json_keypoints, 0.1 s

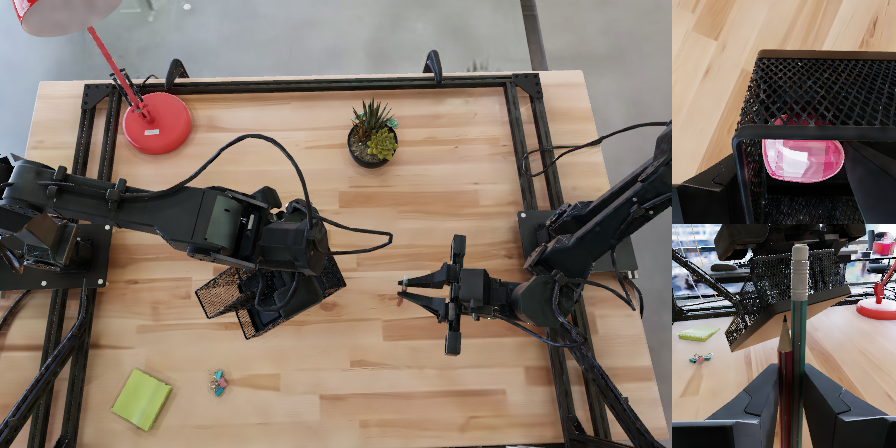R -109 -138 179, 17 98 -13, 98 -17 -2, 11. L -48 26 169, 14 -34 -93, -92 -38 0, 42. Camera -223 -24 869, 31 -2 -95, -3 -100 1
{"right": {"points": [-129.8, -255.6, 194.7, -124.8, -135.7, 179.1, -94.2, -141.2, 178.4]}, "left": {"points": [-64.6, 66.1, 281.0, -76.7, 13.7, 169.3, -19.3, 37.4, 169.2]}}

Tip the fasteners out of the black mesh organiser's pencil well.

{"right": {"points": [-129.7, -255.6, 194.7, -119.1, -136.6, 179.0, -99.4, -140.1, 178.5]}, "left": {"points": [-29.2, 31.0, 264.0, -25.1, 3.5, 146.9, -7.5, 13.0, 146.9]}}
